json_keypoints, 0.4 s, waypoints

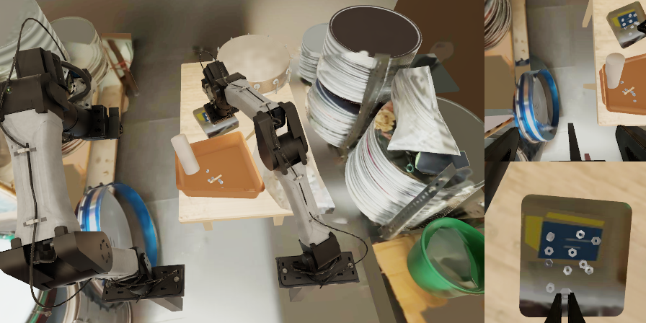R 515 16 60, 37 20 -91, 46 -89 -1, 8. L 277 274 306, 47 -1 -88, 1 -100 2, 92. Camera -174 -29 833, 54 -3 -84, -7 -100 -1
{"right": {"points": [470.6, -8.4, 168.2, 508.9, 28.4, 59.7, 521.7, 4.0, 59.4]}, "left": {"points": [221.1, 275.9, 412.1, 277.3, 218.4, 306.9, 276.7, 330.6, 305.0]}}

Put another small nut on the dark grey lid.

{"right": {"points": [477.6, -15.1, 155.2, 518.5, 20.2, 47.6, 528.5, 2.8, 47.6]}, "left": {"points": [221.1, 275.9, 412.4, 277.3, 218.3, 307.1, 276.8, 330.5, 305.3]}}
